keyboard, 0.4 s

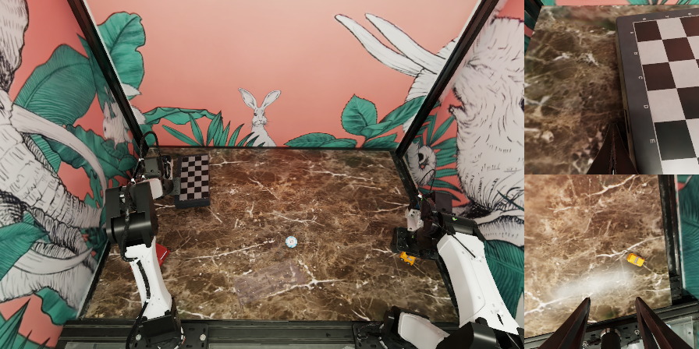R 426 737 333, 7 96 26, 97 -1 -25, 60. L -345 863 648, -3 78 62, 100 0 5, 0. Camera 878, 1 77 64, 100 -2 0

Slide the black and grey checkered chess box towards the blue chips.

R> x1
